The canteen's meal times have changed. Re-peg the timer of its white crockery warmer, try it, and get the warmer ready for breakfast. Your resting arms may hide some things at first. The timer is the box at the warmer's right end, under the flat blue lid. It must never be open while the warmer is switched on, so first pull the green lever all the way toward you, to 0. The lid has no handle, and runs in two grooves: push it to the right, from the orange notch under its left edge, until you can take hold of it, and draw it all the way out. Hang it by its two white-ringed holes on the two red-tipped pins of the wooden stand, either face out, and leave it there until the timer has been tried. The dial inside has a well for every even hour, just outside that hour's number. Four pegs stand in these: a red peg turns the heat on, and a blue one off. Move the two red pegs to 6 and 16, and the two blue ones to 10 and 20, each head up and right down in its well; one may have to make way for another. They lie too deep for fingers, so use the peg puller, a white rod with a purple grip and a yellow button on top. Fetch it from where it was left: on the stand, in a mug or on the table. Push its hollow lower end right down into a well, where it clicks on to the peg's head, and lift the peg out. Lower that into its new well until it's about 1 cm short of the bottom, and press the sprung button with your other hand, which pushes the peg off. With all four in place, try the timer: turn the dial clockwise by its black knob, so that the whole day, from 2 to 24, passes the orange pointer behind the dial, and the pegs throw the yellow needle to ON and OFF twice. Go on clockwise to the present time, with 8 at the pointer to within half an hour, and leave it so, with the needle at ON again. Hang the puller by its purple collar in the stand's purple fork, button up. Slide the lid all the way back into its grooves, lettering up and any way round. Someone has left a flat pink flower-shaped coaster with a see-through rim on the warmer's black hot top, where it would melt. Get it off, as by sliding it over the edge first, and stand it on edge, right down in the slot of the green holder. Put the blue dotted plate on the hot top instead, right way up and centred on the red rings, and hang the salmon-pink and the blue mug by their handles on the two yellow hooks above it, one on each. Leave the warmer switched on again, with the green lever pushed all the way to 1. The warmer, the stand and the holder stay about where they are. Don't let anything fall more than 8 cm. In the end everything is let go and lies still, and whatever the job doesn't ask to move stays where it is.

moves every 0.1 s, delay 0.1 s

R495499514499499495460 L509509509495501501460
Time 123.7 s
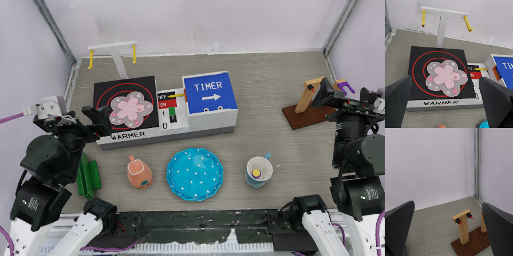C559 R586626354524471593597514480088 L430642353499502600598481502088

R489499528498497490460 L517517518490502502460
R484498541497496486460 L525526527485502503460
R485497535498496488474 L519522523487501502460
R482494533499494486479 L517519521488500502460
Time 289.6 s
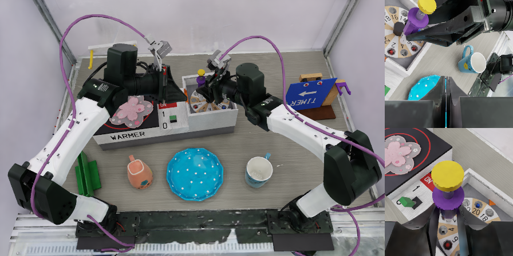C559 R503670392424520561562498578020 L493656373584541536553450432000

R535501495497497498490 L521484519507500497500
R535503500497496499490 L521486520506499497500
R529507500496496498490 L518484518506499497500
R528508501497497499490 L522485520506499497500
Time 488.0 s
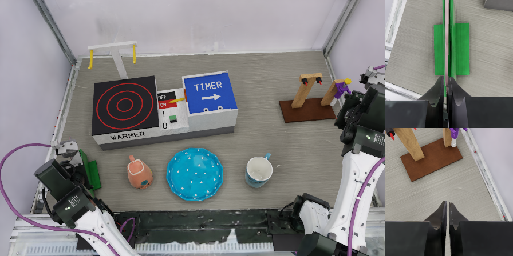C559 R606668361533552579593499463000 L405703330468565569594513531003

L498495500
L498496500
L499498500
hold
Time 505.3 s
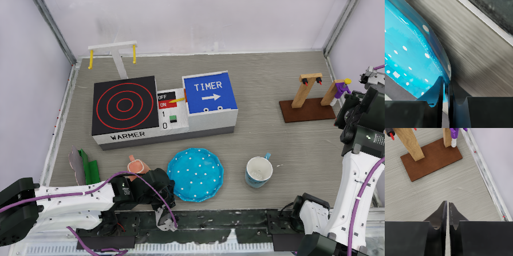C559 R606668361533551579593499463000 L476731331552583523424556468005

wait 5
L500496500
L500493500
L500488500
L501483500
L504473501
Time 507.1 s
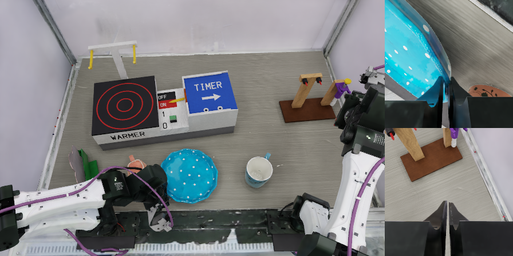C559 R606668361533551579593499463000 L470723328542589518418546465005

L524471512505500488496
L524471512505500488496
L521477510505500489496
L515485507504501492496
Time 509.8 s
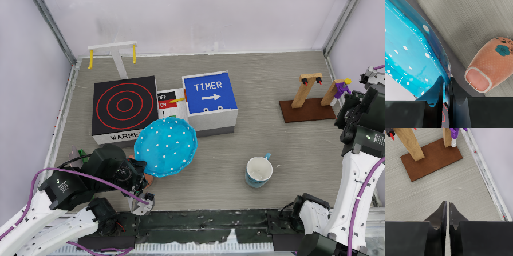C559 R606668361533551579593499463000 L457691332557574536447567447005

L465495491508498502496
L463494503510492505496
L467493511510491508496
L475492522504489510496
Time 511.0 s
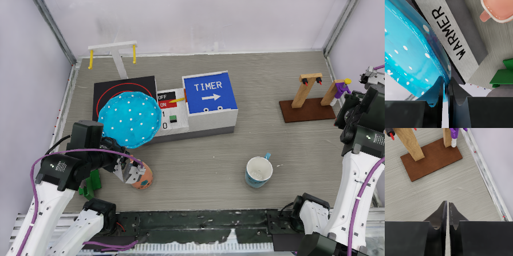C559 R606668361533551579593499463000 L436684352525579556460561432005

L494486537500487498496
L493489536500487498496
L492489537499486497496
L492490540500486497496
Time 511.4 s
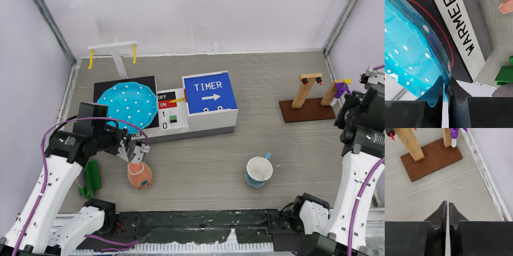C559 R606668361533551579593499463000 L434684362518582553467556424005

L493493537500487497496
L493494533500488498496
L495501527500490498496
L495505522501491498496
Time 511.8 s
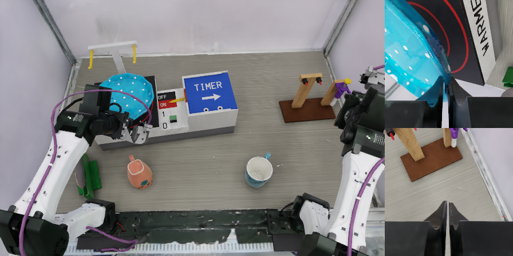C559 R605668361533551579593499463000 L433685372514584552476554419005

L496507515501493498496
L496509509502495498496
L497512505501496499496
L497515502
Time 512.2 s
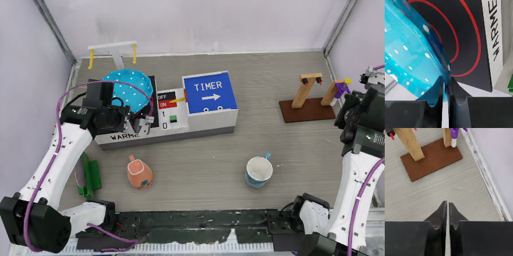C559 R605668361533551579593499463000 L432686376513583555480556420005

L497515499
L498513499
L498513500
L498512500
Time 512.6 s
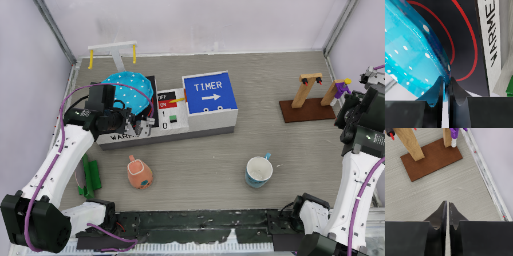C559 R605668361533551579593499463000 L432690376512583554481555419005

L498510500
L498506499
L498504499
L498503499
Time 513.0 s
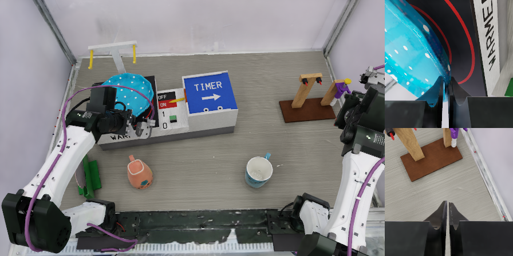C559 R605668361533551579593499463000 L432691376512583554481556419005

L498503498
L498504498
L498504498
L498502498
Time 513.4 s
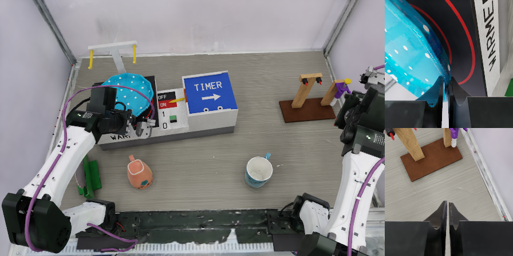C559 R605668361533551579593499463000 L432692376512583554482555419005

hold
hold
L499498500
L499498500
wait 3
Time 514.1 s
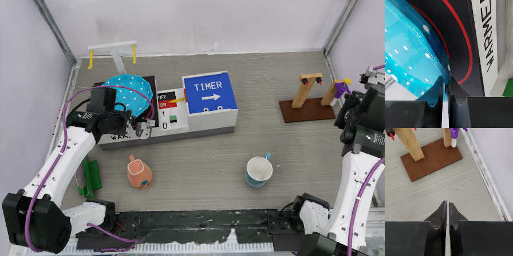C559 R605668361533551579593499463000 L432692376512583554482555419005

L501505500
L501509500500501500496
L501511499
L501512499
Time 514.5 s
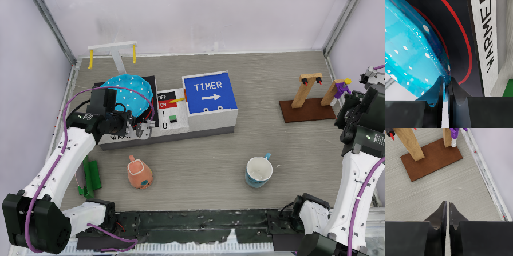C559 R605668361533551579593499463000 L432694375512583554482555419005

L502510500
L502508502
L502507502
L502508502
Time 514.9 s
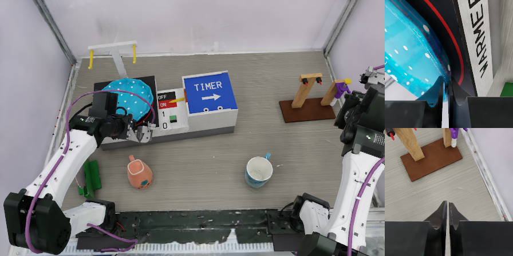C559 R605668361533551579593499463000 L432697375512584554482555418005

L502507502
L502505501
L502502501
L502500502
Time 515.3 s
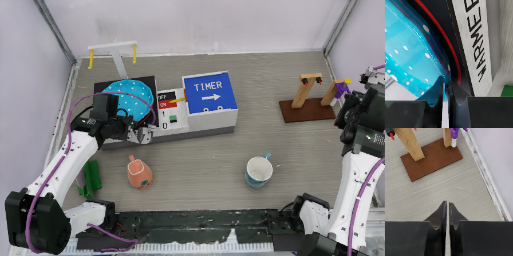C559 R605668361533551579593499463000 L432699375512583554482555419005

L502501501
hold
hold
hold
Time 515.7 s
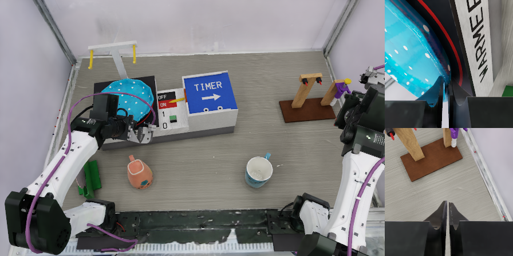C559 R605668361533551579593499463000 L432699375512583554482556419005

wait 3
L499497500
L499494500
L496494499
L494494498
L491495497
L493498497
L497501496
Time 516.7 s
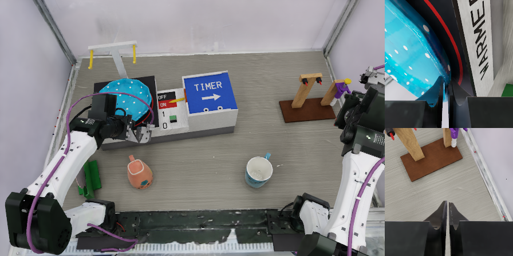C559 R605668361533551579593499463000 L429698376510583555483556419005

L501503496499503499496
L502504496499503499496
L502502497499503499496
L502500498
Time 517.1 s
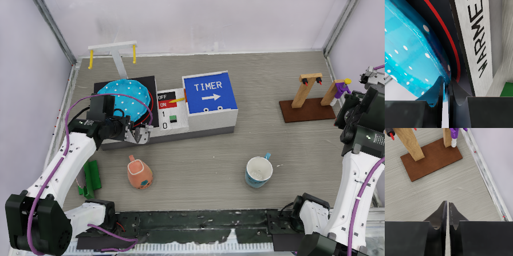C559 R605668361533551579593499463000 L429699375510583555483556419005

L502500498
L502500498
L502500498
L502500498
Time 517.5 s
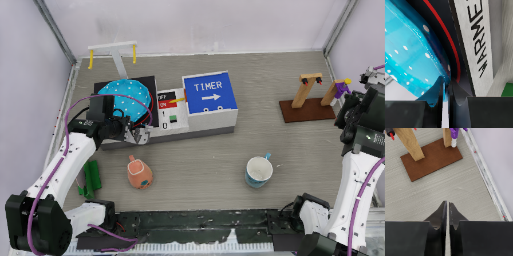C559 R605668361533551579593499463000 L429699375511583555482556419005

L501500498
hold
hold
L499501498
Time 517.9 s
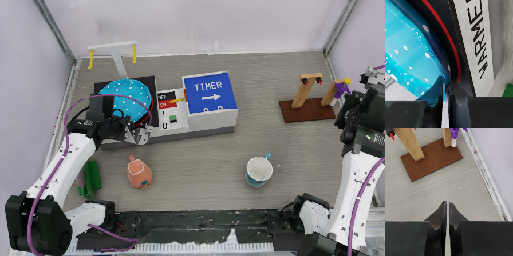C559 R605668361533551579593499463000 L430699375512583555481556419005

hold
hold
hold
hold
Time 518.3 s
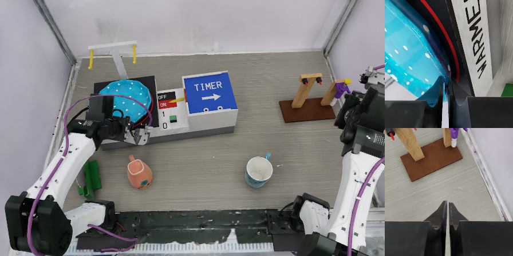C559 R605668361533551579593499463000 L429699375512583554481556419005

L500500500500500500516
L500500500500500500516
L500500500500500500514
L500507496496499500500
L499509496495499500500
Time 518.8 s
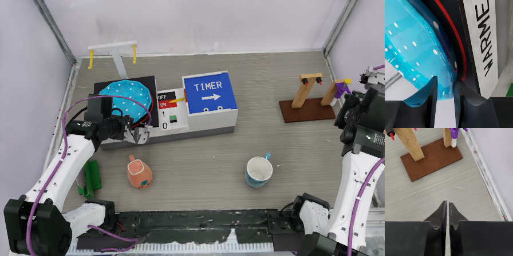C559 R605668361533551579593499463000 L430697376513581558481559422020

L499508496495499501500
L499508496496500501500
L500507496496500501500
L500506496497500500500
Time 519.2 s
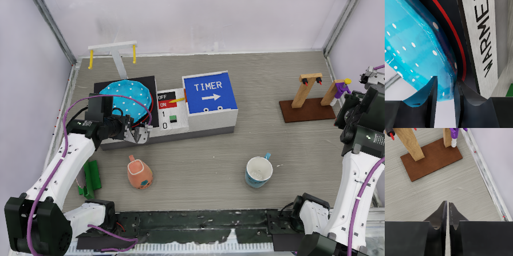C559 R605668361533551579593499463000 L430697376513581557481558421019

L499500493497500500500
L498493491
L497485486
L497480483
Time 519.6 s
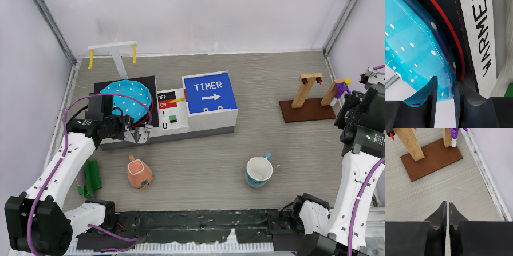C559 R605668361533551579593499463000 L429696375512582556481557420020

L496472477
L495465474
L496474478
L497490482496500501500
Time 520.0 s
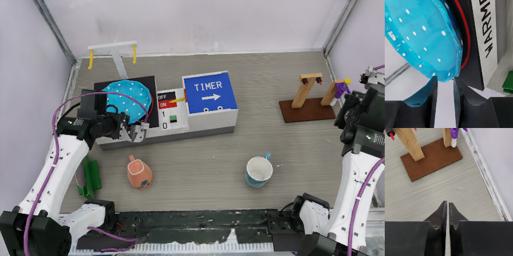C559 R605668361533551579593499463000 L428684372512580559482560422020

L499506486494500501500
L499510489494501501500
L499508492496501501500
L499506493497500500500
